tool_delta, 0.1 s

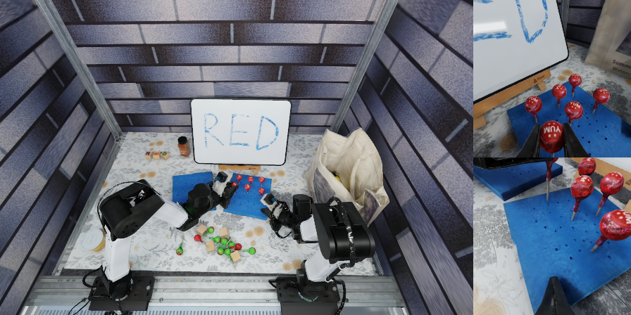R 108 842 416, -68 51 53, 60 -4 80, 0. L -13 777 494, 70 23 68, 70 -2 -71, 24. Camera 873, 0 77 64, 100 0 0

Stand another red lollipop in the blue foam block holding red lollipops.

R487494500501494504500 L517497508500510501476
